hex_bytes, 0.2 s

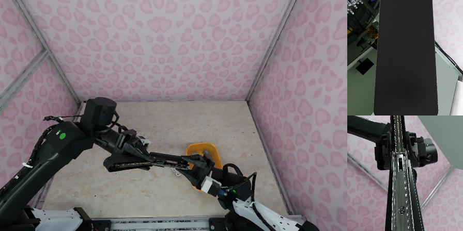R 25 537 248, -87 -48 11, 44 -65 62, 38. L -70 445 208, 87 14 -48, 43 -70 57, 23. Camera 890, 0 77 64, 100 0 0

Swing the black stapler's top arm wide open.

8037FD8047F97FE801FFF7FB7FD7FE800800800FFF
